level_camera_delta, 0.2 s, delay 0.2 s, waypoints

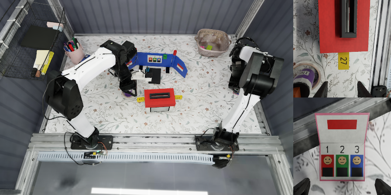R 502 803 507, 37 91 -19, -45 0 -89, 90. L -66 691 407, 34 91 -22, 5 -25 -97, 40. Camera 840, -1 88 47, 100 1 0

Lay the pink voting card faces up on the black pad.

R508519498500498500501 L502500499500501500501
